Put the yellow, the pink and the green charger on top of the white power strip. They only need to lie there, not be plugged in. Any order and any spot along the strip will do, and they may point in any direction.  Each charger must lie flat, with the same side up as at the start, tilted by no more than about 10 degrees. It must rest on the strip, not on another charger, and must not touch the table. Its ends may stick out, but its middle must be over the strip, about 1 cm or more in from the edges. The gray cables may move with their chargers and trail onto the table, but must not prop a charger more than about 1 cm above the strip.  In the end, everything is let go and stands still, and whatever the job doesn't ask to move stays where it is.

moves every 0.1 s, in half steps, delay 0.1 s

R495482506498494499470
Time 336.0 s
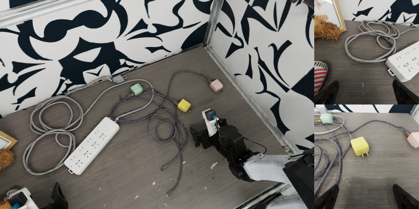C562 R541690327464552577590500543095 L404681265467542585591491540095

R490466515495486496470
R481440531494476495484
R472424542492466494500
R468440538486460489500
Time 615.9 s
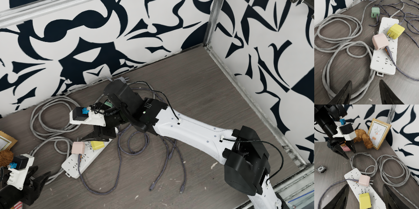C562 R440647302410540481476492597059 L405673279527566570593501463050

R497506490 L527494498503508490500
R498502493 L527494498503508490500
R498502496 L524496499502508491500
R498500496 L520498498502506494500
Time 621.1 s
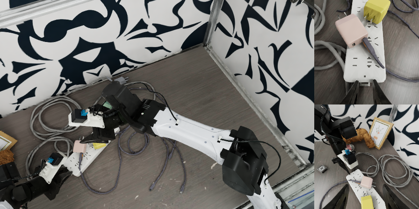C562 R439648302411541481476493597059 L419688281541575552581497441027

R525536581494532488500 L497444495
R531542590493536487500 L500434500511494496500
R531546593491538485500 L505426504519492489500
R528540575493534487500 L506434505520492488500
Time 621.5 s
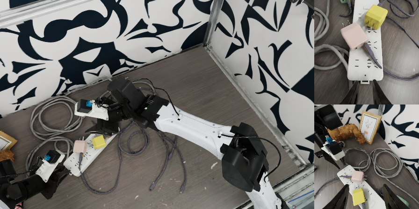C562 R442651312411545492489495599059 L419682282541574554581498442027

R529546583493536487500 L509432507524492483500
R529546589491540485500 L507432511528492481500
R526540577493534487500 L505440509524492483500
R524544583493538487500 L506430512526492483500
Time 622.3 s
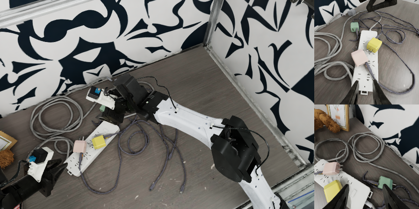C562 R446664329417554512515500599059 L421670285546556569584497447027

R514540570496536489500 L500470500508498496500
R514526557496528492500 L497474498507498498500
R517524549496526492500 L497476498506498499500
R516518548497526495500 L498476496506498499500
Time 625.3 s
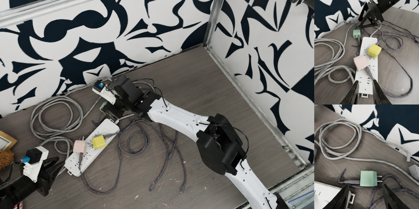C562 R447678343428562531541501591059 L421665285546552572585497448027

R503496505
R503496505
R502496504
R502496504
R500496503
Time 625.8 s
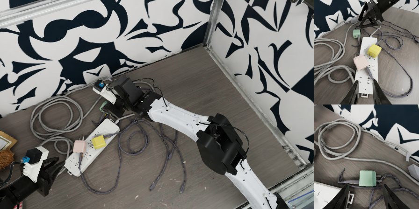C562 R447678343428562532541501591059 L421666285546552572585497448027

R502496501
R493506505
R485516509
R473532515
R465546516
R473542509
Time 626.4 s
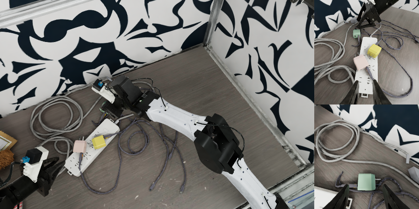C562 R445679345428561533541501591059 L421666285546552572585497448027

R480542502498502496500
R484532500
R482526501
R482526496
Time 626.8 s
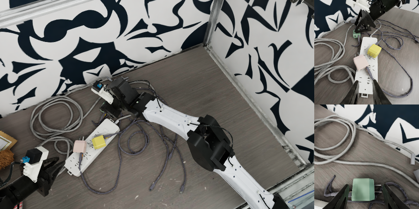C562 R442686348429561534543500590059 L421666285546552572585497448026

R488524493
R487522490
R486520489
R486520489
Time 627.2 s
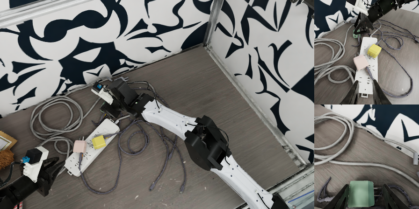C562 R442689349429562534544500590059 L421666285546552572585497448026

R486524489
R486522489
R486514489
R487514487
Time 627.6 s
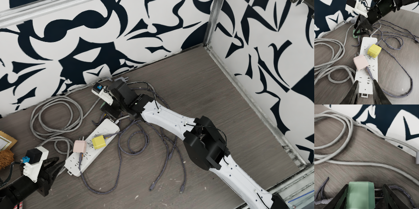C562 R442690349429562534544501590059 L421666285546552572585497448026

R487514487
R487514487
R488512486
R488514486
R488514486
R488512486
R488512486
R488514486
R488512486
R488512486
R488514486
R488514486
R488512486
R488514486
R488512486
R488512486
R488514486
R488514486
R488512486
R488514486
R488514486
R488514486
R488512486
R487514485
R486516482
R485518480
R485520480
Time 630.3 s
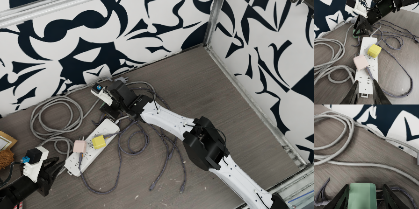C562 R441690349429562534544500590059 L421666285546552572585497448026

R488520483
R491518485
R494518488
R494518488
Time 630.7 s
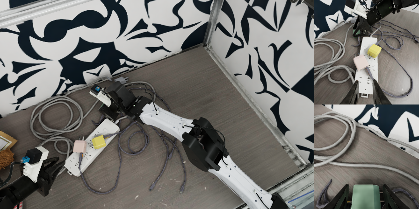C562 R440691348429561534543500590059 L421666285546552572585497448026

R494518488
R494518488
R494518488
R494518488
R497518488
R499518489
R502516491
R505516494
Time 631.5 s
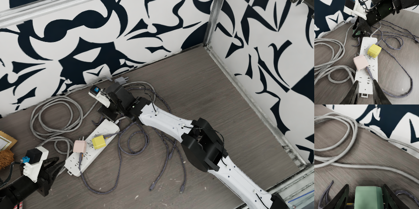C562 R439691347428561534543500590059 L421666285546552572585497448026

R504516495
R504516495
R504516495
R505516494
R505516494
R507516495
R505516494
R505516494
R505516494
R505516494
R505516494
R505516494
R507516495
R505512497498500496460
R507508501498500496460
R507508501498500496460
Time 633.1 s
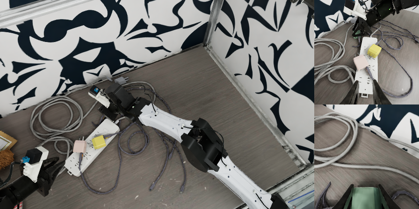C562 R438691347428561534543500590042 L421666285546552572585497448026

R507508501497500498460
R507508501497500498460
R507506501
R507508501
R507508501
R508494499
R508482499
R508462496
R508442496
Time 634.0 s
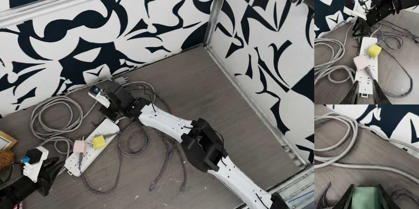C562 R438691347428561534543500590041 L421666285546552572585497448026

R511426493497502498490
R509408492500504500490
R506394489502512504490
R507382488505518507490
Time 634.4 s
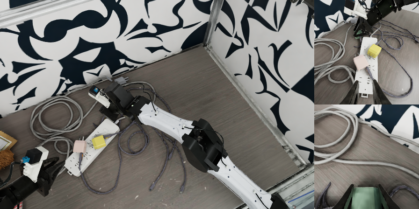C562 R440691345432566532544501590041 L421666285546552572585497448026

R505366487507522511490
R505354487509524512490
R502362494509518515490
R500380503509512515490
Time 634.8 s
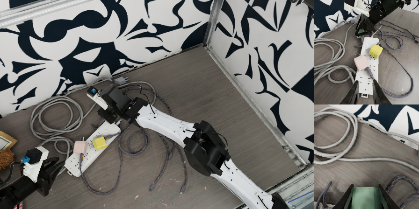C562 R440684341437568538552500586041 L421666285546552572585497448026

R506402512509510515490
R508416516507508513490
R506416515507506513490
R502406517509504515490
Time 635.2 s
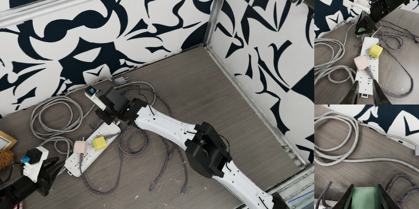C562 R441684340438568539553500585041 L421666285546552572585497448026

R500404516510504516490
R500404516510504516490
R499404517510504516490
R499404517510504516490
R499404517510504516490
R499404517510504516490
R499404517510504516490
R500406516510504516490
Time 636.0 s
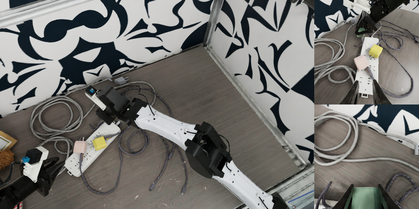C562 R441683340438568539554500584041 L421666285546552572585497448026

R499418512509502515490
R498444509507502511490
R498478506503500505490
R499498507
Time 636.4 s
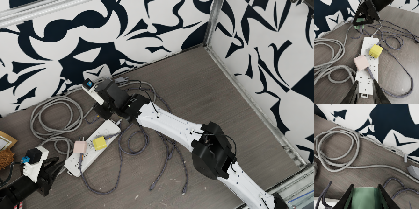C562 R440672341435563542554500584041 L421666285546552572585497448026

R501498506
R501500506
R501498506
R499500504
R501500506
R501500506
R501500506
R502488507 L523506503503486500473
R503478505 L548514504504470501473
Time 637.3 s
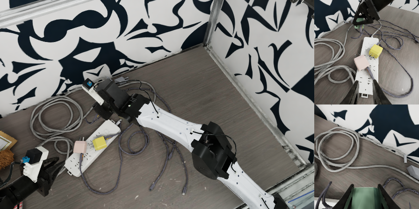C562 R440672341435563542554500584041 L421666285546552572586497448018

R507462508 L565516508507456501490
R509446507 L566500523513450503500
R510432510 L547488537519442505500
R514432508 L536486538519434505500
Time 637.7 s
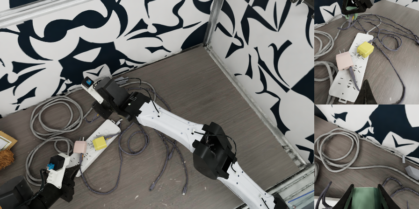C562 R441669341435563542555500584041 L435673282536554577592496460000

R515434507 L532490537520432503500
R516440505 L530492536520430503500
R513460503 L516498538522428502500
R510484503 L509504540522426502500
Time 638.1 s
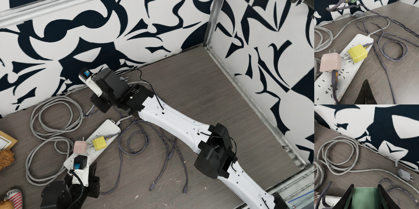C562 R442657342434561544555500583041 L448676285515552584598500483000

R508516499495498493490 L495524542520426500500
R507524501495498493490 L486534540517428501500
R505518504 L475518531517442501500
R502514504 L473498535520450500500
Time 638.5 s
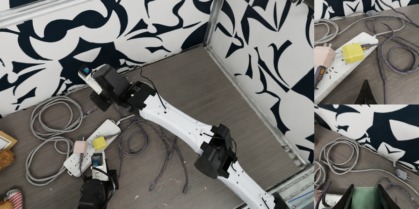C562 R443655342434562544556500583041 L453684290491550586600503509000

R502514504 L476486537523458500500
R502514504 L483492538520462500500
R502514504 L489502530514468501500
R502514504 L491498521513476500500
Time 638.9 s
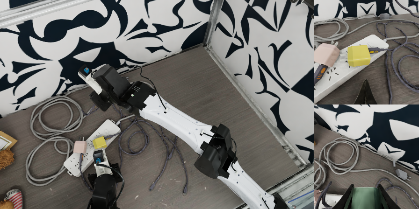C562 R443655342434562544556500583041 L451686294475545586596503527000

R501514506 L487494520510482500500
R502514504 L485496519510486500500
R500514503 L487500523507490501500
R499514502 L488504521507492501500
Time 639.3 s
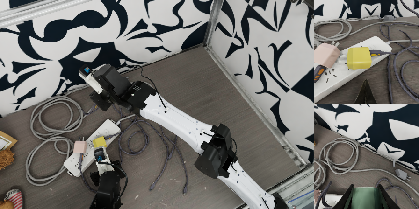C562 R443655342434562544556500583041 L451687296471543586595502531000

R499514502 L490502520506492499500
R499512502 L489498517507492501500
R499512502 L492494514507492501500
R499514502 L491496511504492501500
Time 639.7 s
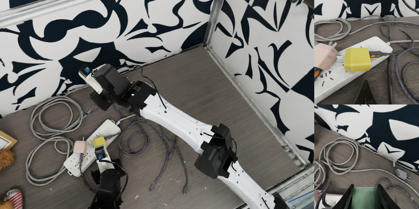C562 R443655342434562544556500583041 L451688298471543586595502531000

R499512502 L491496508504494501500
R499512502 L491496508504494501500
R499512502 L492498507504494501500
R499512502 L492498507504494501500
R499512502 L492498507504494501500
R499512502 L492498507504494501500
R499512502 L492498507504494501500
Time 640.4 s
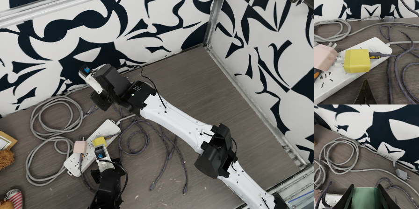C562 R443656342434562543555501583041 L451687298471542586595501531000

R500512503 L492498507503494502500
R499512504 L493496505502494501500
R499512504 L495496503
R499512502 L497498500
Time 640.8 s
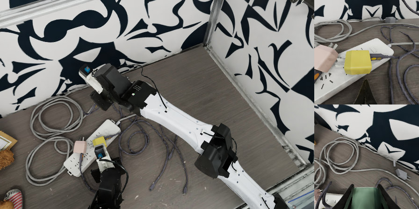C562 R443655342434562543555501583041 L450687299469541586594502533000

R499514502
R497518500
R497518500
R499518502
R497518500
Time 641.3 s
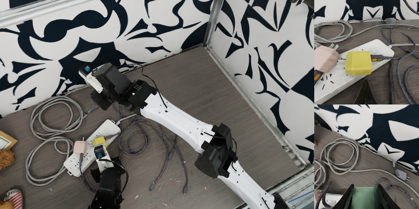C562 R443655342434561543555501583041 L450687299469541586594502534000

R497518500
R497518500
R497518500
R497518500
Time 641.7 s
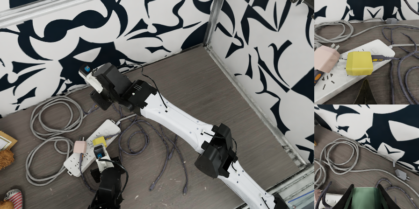C562 R443655342434561543555501583041 L449687299468541586594502534000

R497516500
R499512502
R500504500
hold
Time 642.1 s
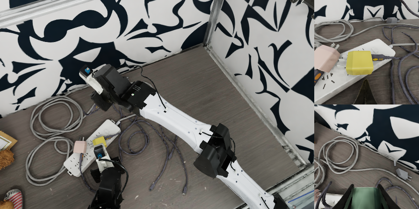C562 R443657343435563543555501584041 L449687299468541585594502534000

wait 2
L499498504
L501496508
L500496510
L500500510
L498506509
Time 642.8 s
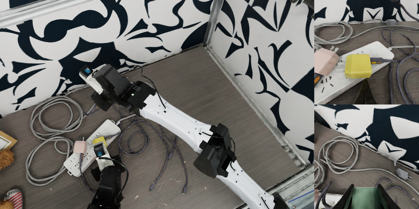C562 R443657343435563543555501584041 L450686300468540586594501534000

L495508509
L493508509
L491508508
L493508509
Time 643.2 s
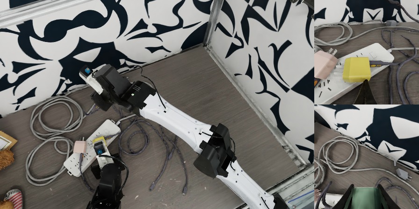C562 R443657343435563542555501584041 L449686302467540586594501535000

L494508511
L497508508
R500494500 L499508504
R500494500 L499508502
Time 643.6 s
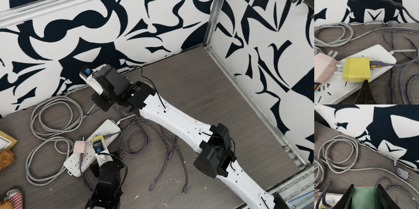C562 R443658342435563542555501584041 L448686303467540585593501536000

R499494502 L502508501
R499488502 L500506500
R499486502 L502504501
R499486502 L500504500
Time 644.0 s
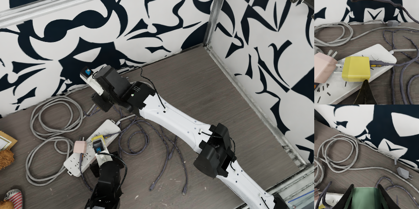C562 R443659342435564542555501584041 L448686303467541585594501535000

R497486500 L500504500
R499486502 L500504500
R499486502 L500504500
R497486500 L500504500
R497486500
R497486500
R497486500
R499486502
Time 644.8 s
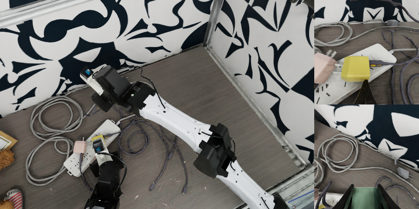C562 R443659342435564542555501584041 L448687303468541585594501534000

R499486502
R497486500
R497486500
R497486500
R499486502
R497486500
R499486502
R497486500
R497486500
R499486502
R499486502 L506492477501504498500
R497486500 L510484455501510498500
R497486500 L502466446501524498500
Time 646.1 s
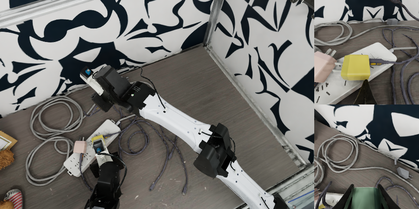C562 R443659342435564542555501584041 L448690300469544584594503533000

R499486502 L494434459508536499500
R499486502 L484414478512546497500
R497486500 L485418480511552499500
R497486500 L493432479508558499500
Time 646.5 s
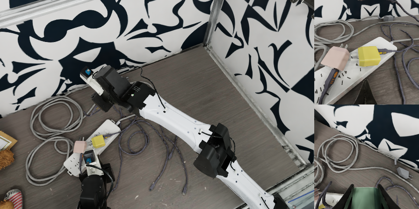C562 R443659342435564542555501584041 L443683293480544588598501521000

R497486500 L499446476503562500500
R501488498503502502490 L499460479500564500500
R504488498503504502490 L498468480498566499500
R512490494503508502490 L494470488498566499500
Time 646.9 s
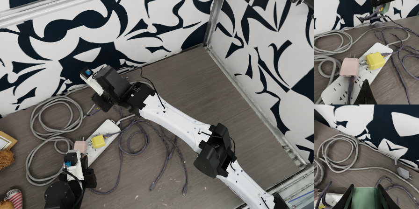C562 R443661342436564542555501584041 L436676290501542591600500499000

R515470494505510507490 L491464498503568500500
R519452495507516511490 L486466505504568498500
R518440496509518515490 L485482503501568498500
R522444494509522515490 L486498499498568496500
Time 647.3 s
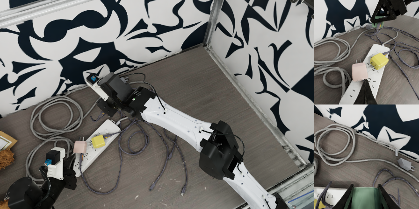C562 R449666341441568543559500581041 L426671292526542587596500471000

R524456489510524513490 L485500496497568495500
R532468479509530512490 L505498491498552493500
R538474474509534512490 L522498484498536493500
R543476465509540512490 L539498477499524492500
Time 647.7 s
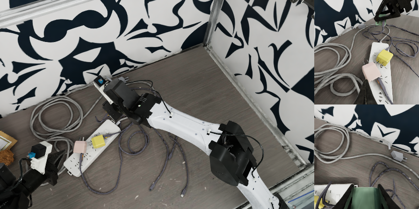C562 R456668337446568551567498574041 L420672293544542579587500451000

R546474460509546515490 L532494485501516493500
R542472449509548515490 L525492491499512494500
R536472442509548515490 L521492493499510494500
R521474440510544513490 L519492495499508494500
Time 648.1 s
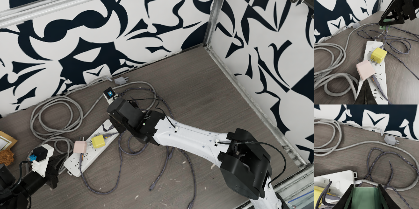C562 R463671328457567560579497561041 L422672292548543577585499448000

R514480443509544512490 L517488498501508496500
R486482482509528512490 L517488498501506496500
R464484520507514508490 L516488500502506494500
R446492546505502507490 L516486500504506495500
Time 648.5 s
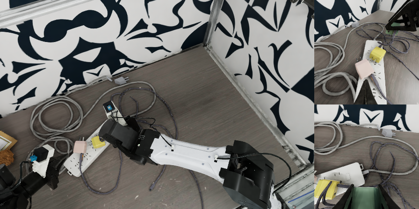C562 R460669320460563566585499552041 L422672292548543576585498447000

R440506554503496502490 L516488500504506495500
R458524541501494496490 L516488500504506495500
R463532524499488492490 L516488500501506496500
R466530511499486492490 L517488498501506496500
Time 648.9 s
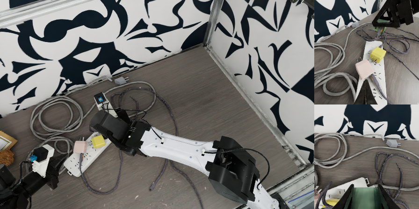C562 R452669327457561567584501554041 L422672292548543577585499447000

R464524507499484494490 L517488498501506496500
R469524507499486494490 L517488498501506496500
R478522508498490496490 L517488498501506496500
R481520508500492497490 L517488498502506494500
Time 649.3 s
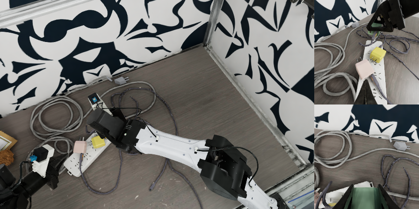C562 R447671327453561564580500559041 L422672292548543577585499447000

R482518506500492497490 L514488498501506496500
R479518507500492497490 L511490499501504496500
R477518507501492498490 L508490499
R478518508501492498490 L507490501
